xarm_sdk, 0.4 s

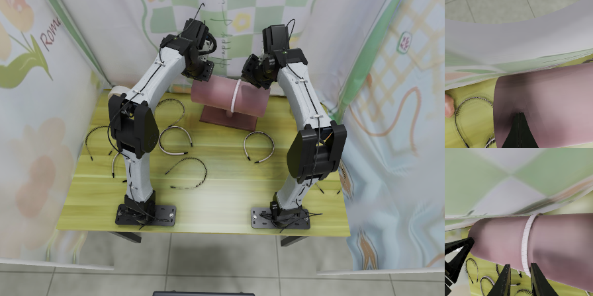R 417 -100 253, 50 39 -77, -20 -82 -54, 22. L 457 51 214, 47 -17 -87, -35 -94 0, 0. Camera -185 -21 885, 46 0 -89, 2 -100 2
right.set_servo_cartesian([417.2, -100.5, 253.4, -144.9, -19.6, -26.9])
right.set_gripper_position(200)
left.set_servo_cartesian([457.2, 51.5, 214.0, -179.8, -29.8, -20.8])
left.set_gripper_position(0)

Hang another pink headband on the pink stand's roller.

right.set_servo_cartesian([372.2, -111.4, 260.0, -150.1, -24.2, -26.4])
right.set_gripper_position(387)
left.set_servo_cartesian([448.9, 51.2, 185.3, -179.9, -25.0, -21.4])
